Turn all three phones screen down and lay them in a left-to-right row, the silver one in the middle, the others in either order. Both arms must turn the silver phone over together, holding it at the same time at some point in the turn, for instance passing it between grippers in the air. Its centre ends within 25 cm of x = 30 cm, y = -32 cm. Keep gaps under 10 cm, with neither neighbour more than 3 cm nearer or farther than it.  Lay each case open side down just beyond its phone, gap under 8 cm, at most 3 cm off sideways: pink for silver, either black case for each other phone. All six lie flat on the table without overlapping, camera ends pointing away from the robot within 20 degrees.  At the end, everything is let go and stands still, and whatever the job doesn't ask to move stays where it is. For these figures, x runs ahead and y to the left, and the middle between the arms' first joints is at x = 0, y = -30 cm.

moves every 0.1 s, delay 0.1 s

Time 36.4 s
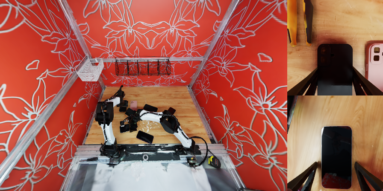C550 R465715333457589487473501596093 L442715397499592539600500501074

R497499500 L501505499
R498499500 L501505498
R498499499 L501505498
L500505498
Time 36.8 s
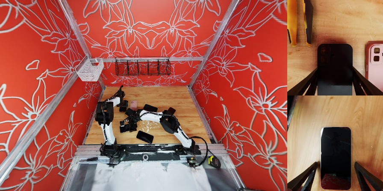C550 R465716333455589487473500596093 L442715397499592539600500501074

L500504498
L500502499
hold
hold
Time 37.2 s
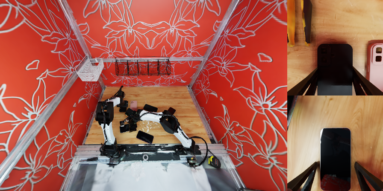C550 R464716333455588488474500597093 L442716397499592538600500501074

R501499499
R501499499
R501499499499500500466 L500501499500501500517
R501499499499500500466 L500500499500501500517
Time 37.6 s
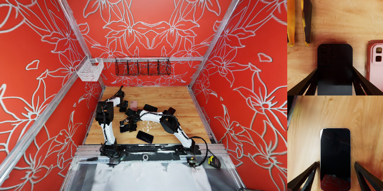C550 R464716333455588488474500597080 L442716397499592538600500501077

R501499499499499500480 L500491499500501500516
R501499499499499499489 L501482498
R501490499499499499489 L510465494504497493500
R501480499499499499489 L518449490509494486500
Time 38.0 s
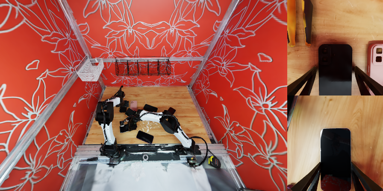C550 R464716333455588488474500597071 L441715396499593538600500502092

R508461503497507503490 L532439485517491474500
R514444507496516507490 L544438483522489464500
R528435515491532516490 L554446484523490456500
R536428524489546525490 L559451489522491452500
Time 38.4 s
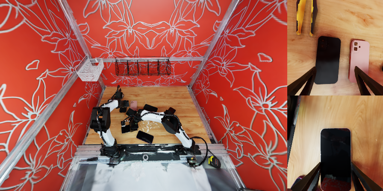C550 R472711329458590486485508599071 L449703388516585551596475512092

R539432535485555534490 L561451492520495449500
R532436542483558540490 L562446492520498447500
R524438543481556545490 L562439492518503445500
R523437543479553549490 L563435490516507445500
